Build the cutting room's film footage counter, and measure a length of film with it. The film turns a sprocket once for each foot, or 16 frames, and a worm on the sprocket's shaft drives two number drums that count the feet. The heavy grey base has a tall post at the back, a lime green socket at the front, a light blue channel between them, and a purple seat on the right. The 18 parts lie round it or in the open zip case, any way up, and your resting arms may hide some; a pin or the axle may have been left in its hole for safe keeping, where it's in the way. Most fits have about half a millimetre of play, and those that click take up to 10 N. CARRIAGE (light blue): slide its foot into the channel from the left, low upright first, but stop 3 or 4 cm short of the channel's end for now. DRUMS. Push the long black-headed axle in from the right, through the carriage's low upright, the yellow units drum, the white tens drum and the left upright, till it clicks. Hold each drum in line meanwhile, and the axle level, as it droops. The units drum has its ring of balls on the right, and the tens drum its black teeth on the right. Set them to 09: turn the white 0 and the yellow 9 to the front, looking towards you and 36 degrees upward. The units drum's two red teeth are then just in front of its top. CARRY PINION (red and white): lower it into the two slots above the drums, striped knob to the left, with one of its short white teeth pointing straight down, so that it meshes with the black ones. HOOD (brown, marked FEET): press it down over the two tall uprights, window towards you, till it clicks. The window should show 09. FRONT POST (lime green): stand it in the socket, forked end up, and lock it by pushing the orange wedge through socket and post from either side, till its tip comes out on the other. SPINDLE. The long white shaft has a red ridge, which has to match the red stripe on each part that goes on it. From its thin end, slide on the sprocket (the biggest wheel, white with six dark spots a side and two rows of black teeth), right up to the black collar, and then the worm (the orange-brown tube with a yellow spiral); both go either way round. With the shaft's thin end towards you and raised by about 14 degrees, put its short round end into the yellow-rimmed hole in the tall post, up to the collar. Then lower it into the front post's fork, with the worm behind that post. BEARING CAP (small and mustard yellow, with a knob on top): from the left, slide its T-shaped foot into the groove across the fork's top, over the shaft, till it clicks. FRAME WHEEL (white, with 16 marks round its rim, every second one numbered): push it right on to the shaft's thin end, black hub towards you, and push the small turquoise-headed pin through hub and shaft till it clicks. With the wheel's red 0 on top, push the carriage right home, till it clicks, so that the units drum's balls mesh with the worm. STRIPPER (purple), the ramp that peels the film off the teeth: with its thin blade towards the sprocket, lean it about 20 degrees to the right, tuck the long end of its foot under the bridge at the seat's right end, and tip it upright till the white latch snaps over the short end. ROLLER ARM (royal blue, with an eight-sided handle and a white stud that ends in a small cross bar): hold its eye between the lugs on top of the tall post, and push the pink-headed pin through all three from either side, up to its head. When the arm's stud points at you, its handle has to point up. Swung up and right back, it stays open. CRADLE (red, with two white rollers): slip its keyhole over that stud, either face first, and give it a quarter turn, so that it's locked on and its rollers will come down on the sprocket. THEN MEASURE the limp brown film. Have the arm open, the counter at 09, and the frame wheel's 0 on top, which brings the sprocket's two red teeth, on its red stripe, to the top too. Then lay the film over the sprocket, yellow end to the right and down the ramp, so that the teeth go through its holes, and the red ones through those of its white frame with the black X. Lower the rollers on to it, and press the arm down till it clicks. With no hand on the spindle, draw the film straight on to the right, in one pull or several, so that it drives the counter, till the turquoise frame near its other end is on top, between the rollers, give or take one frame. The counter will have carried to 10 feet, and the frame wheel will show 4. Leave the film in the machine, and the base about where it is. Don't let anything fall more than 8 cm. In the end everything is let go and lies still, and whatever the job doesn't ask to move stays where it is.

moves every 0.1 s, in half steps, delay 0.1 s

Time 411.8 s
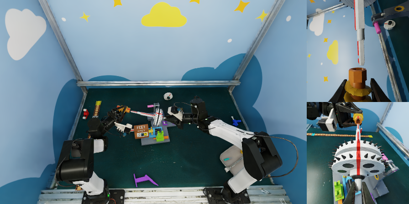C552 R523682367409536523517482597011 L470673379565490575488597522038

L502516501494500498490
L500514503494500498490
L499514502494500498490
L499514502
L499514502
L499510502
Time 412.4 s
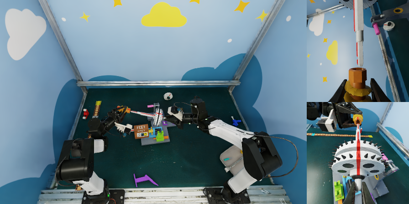C552 R523682367409536523517482597011 L471674379565491575489597521038

L499504502
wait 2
L499500502500498500490
L498500503501496498490
L502502504
L505502503
L510500502
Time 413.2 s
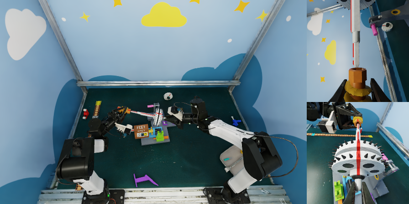C552 R523682367409536523517482597011 L471676379565492575490598519038

L512496501
L514496500
L513496499
L513496499
L514496498
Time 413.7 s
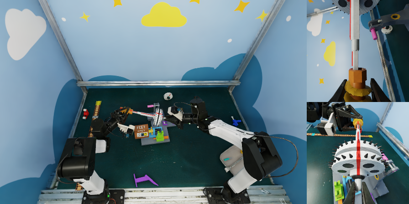C552 R523682367409536523517482597011 L474676378565492575490598518038

L511496498
L506494499
L500494500
L497492500
L498492499
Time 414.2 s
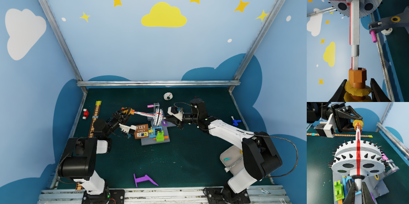C552 R523683367409536523517482597011 L476677378565492576491598518038

L498492499
L498492499
L500492500
L500492500
L500492500
L500494500
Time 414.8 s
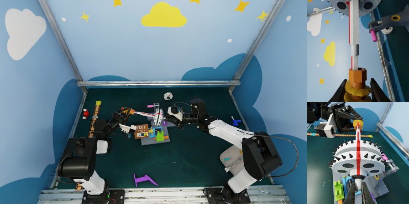C552 R523683367410536523517482597011 L476676378564492576490598519038

L500494500
L501496498
L501494498
hold
hold
hold
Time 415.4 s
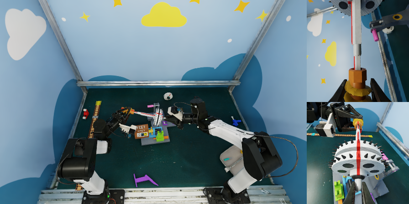C552 R523683367410536523517482597011 L476675378564491576489597520038

hold
L504502501
L510502502
L516504502
L519506501
L517506500
L514508500
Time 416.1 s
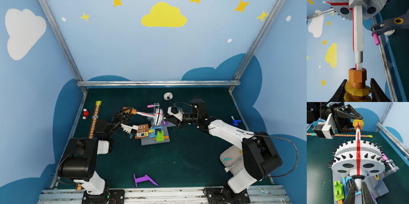C552 R523683367409536523517482597011 L480675378565491575490597521038

L509508501
L509508501
L510510500
L516510499
L514508498
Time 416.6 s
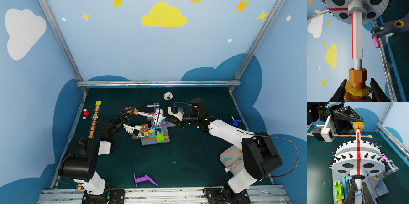C552 R523682367409536523517482597011 L482676377565491576490597520038

L507508500
L499506502
L498506503
L499506502
L499506502
L499506502
L499506502
L499506502
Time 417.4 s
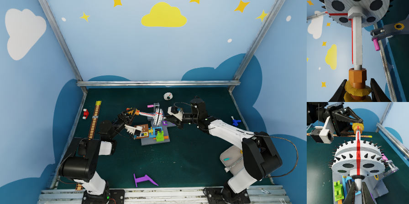C552 R523682367409536523517481597011 L483676377564491576489597521038

L499506502
L499506502
L499504502
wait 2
L503502500
L506502499498500499490
L504502498
L504502498
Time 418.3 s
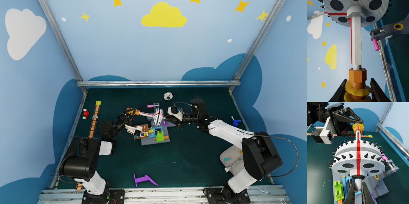C552 R523683367409536523517482597011 L483677377564491576489597520038

hold
hold
hold
L506500499
L507502500498498496490
L511502498
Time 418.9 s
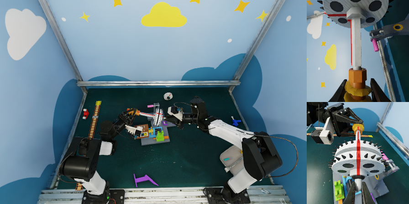C552 R523683367410536523517482597011 L484677377564491576490597520038

L513502499
L514502498
L516502499498502499490
L511502498
L506502499
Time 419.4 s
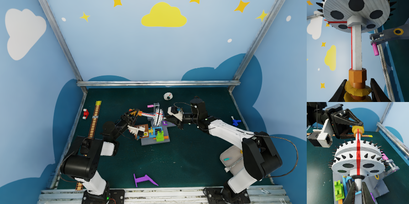C552 R523683367410536523517482597011 L487677376564491576490598520038

hold
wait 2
L500500503498498499509
L497500505500496497500
L508500503
L522502501
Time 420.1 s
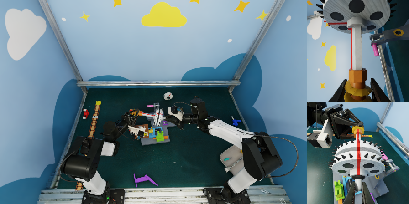C552 R523683367410536523517482597011 L487677377564491577490598520038

L531502497
L534502497
L531502497
L533502499
L533502499
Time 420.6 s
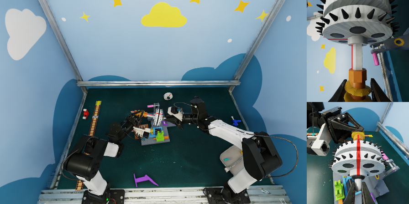C552 R523683367410536523517482597011 L495679375563491577491598519038

L533500499
L527500500
L520498502
R500496503 L519498501
R500496503 L519500501502502501500
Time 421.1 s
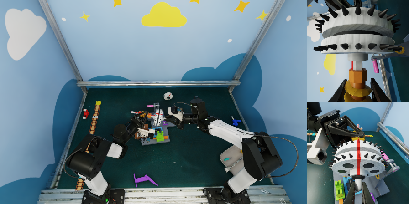C552 R523683367410536522517483597011 L500679374562491578491598519038

L522500501
L522500501500506503500
L520500499
L514500500
L512500501
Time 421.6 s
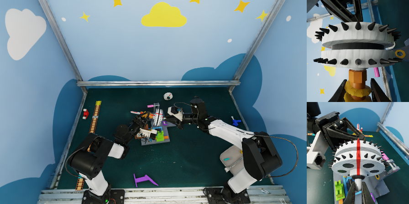C552 R523683367409536522517482597011 L502679374563490577491598519038

L509500501
L509500501
L509500501
L509500501
L509500501
L507502500
L506500499
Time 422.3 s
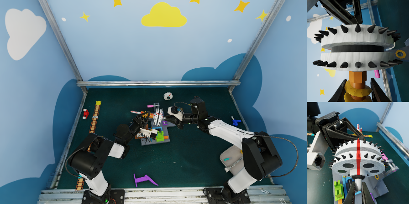C552 R523683367410536523517482597011 L502679374563491577491598519038

L507500497
L505500496
L505500496
L505500496
L505500496
L503500495
L503500495
L502500497
L502500497
L501500498500502500490
L500500500
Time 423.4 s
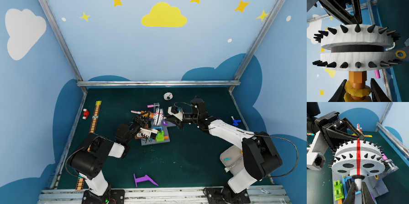C552 R523683367410536523518482597011 L503679375563491577490598519038

hold
hold
hold
hold
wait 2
R500502493500496500515
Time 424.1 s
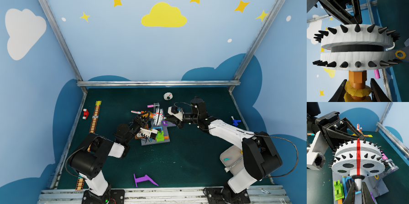C552 R523683367410536523518482597011 L503679374563491577490598519038

R499506487498494499515
R516502484498494499513
R534514483495498494500 L490482508506490495490
R544522479491500491500 L485472511510486492490
R542532478488502489500 L486472510510488492490
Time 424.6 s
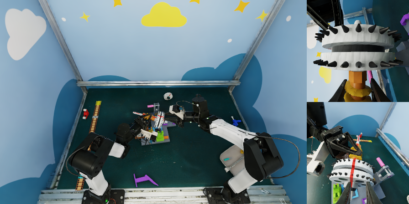C552 R524676367407530522515476596025 L505683373568497574489598515038

R538544478484504488500 L484472508509488494490
R535554478480504486500 L488476506508492496490
R535558481478506487500 L492482504505494496490
R537558482478506487500 L494486501505496496490
R535556481478506487500 L497488500
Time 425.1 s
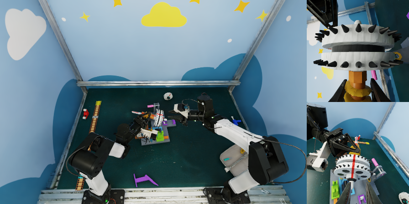C552 R528673368407528523515474595025 L503681374564493577490598518038

R537556479479506488500 L498492499
R529558479479506488500
R523562477478506487500
R518562478478504487500
R517564480478504487500
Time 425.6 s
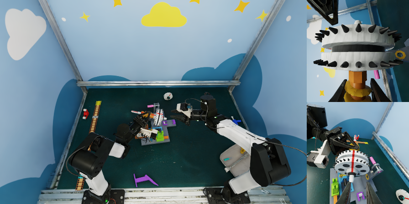C552 R530672368407528524516473595025 L503680375563491577490598519038

R517564480478504487500
R518562481478506487500
R516554484479506488500
R513538492487506491500
R508520499493504493500
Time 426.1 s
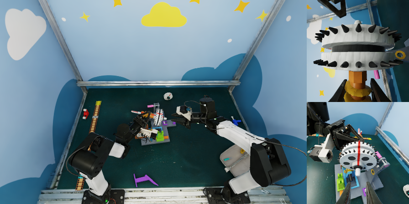C552 R532679365408534522516480597025 L503680375563491577490598519038

R504510501496504495500
R502504501
hold
R499496502
R499496502
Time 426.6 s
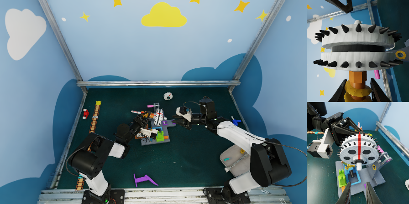C552 R533680365410537523517482597025 L503679374563491577490598519038

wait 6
R514490500506502509500 L494502505492490494490
R532482500507506517500 L487504508486480488490
R541492490507508522500 L490506508483476486490
R537500482503508524500 L490510508482474485490
R527508475501508523500 L490514508480474486490
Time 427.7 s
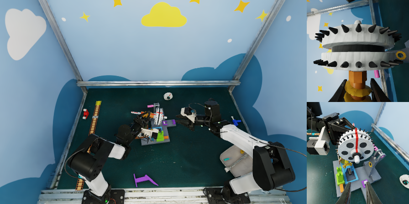C552 R539681364409530529524481595025 L503679374557492582495599514038

R521508473501508523500 L490516508480474486490
R520506475501508523500 L491514506480474486490
R519502477504508522500 L492514504480474486490
R518502478504508522500 L492514504482474487490
R517502480504508522500 L492512504483476486490
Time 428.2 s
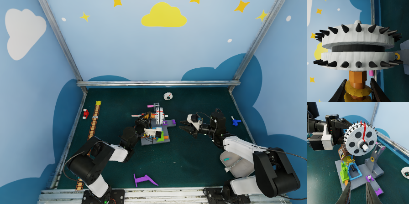C552 R544686359409521535533486593025 L504680373546496589502600503038

R515500479505508521500 L491512506485476487490
R515500482505508521500 L491510506485476487490
R515502482503508520500 L494506505485476487490
R514504483503510520500 L495502507486476485490
R513508485502510518500 L497498508486476485490
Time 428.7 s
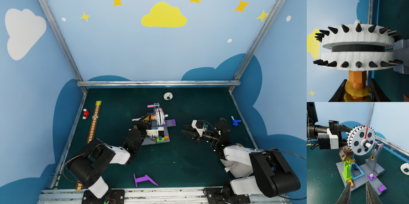C552 R547688354409511540539489591025 L503684372535503593509599493038

R514510488500510517500 L499496509487476484490
R512510489501512516500 L500494507487474484490
R512510489500512514500 L500494507487474484490
R511512491498512513500 L500494507487474484490
R509512494496510512500 L498494506489474485490
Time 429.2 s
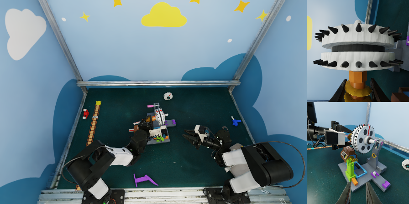C552 R549692350410505544544495590025 L504686371524510597518597485038

R505512496496508509500 L499496504489474485490
R503512495495506507500 L502496504489476485490
R502506497497506505500 L502494504489476485490
R504506498498504503500 L502494504489476485490
R501506498 L500494503489478485490
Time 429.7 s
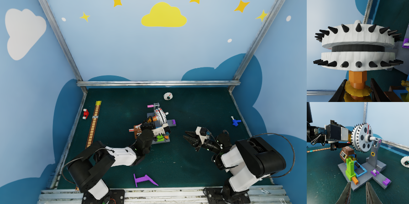C552 R549693350412503547547497588025 L506687370514516598527594481038

R501510498 L500494503489478488490
R501510498494504501500 L499494502489478488490
R501512498494504501500 L500494503491478489490
R501510498 L500494503491480489490
R500506497 L499496502491480491490
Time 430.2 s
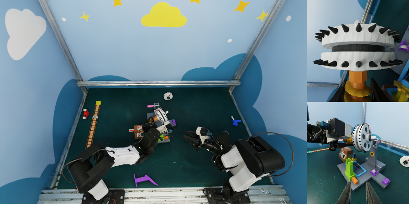C552 R550694350412503548548498588025 L507687369506522597537590477038

L499496502491480491490
L500498500491482491490
L500498500492482494490
L499500502492482494490
L499500502491482496490
